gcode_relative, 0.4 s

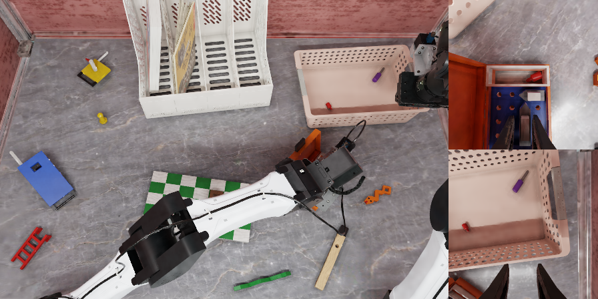R 477 -403 127, 35 -2 -93, -6 -100 0, 32. L 309 -214 32, 39 -34 -86, -67 -75 0, 20. Camera 12 -6 847, 42 1 -91, 2 -100 -1

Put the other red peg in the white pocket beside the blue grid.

T1 G91 G1 X22.7 Y73.6 Z-13.5 A-0.3 B6.8 C9.0 S30.1
T2 G91 G1 X-4.0 Y17.0 Z58.7 A1.3 B0.6 C0.6 S22.0
